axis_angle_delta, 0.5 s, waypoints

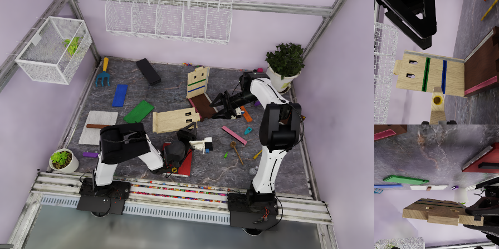R 350 -116 145, -17 80 -57, -98 -18 4, 55. L 279 -36 122, 94 -33 -5, -11 -16 -98, 12. Camera -160 -30 888, 50 3 -87, 10 -100 2

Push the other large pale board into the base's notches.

right position: -0.8 1.0 0.4; rotation: 0.46 0.88 -0.06 7.4; gripper: 5.6
left position: 0.0 0.0 0.0; rotation: -0.35 0.93 0.11 0.2; gripper: 0.0
